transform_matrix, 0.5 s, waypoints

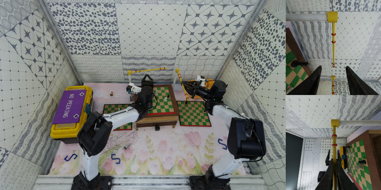R 467 -193 288, 57 82 0, 0 0 -100, 8. L 492 19 290, 100 -2 -2, 2 -2 100, 57. Camera -99 49 879, 63 -1 -78, 0 -100 1
right matrix: 0.819 -0.003 0.573 0.467 -0.573 0.003 0.819 -0.193 -0.004 -1.000 0.001 0.288; gripper: 0.008
left matrix: 0.018 0.016 1.000 0.492 1.000 -0.020 -0.018 0.019 0.020 1.000 -0.016 0.290; gripper: 0.057

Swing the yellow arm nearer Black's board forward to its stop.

right matrix: 0.810 0.001 0.587 0.469 -0.587 0.000 0.810 -0.199 0.001 -1.000 0.000 0.286; gripper: 0.005
left matrix: 0.038 0.020 0.999 0.562 0.999 -0.017 -0.037 0.015 0.016 1.000 -0.021 0.278; gripper: 0.058
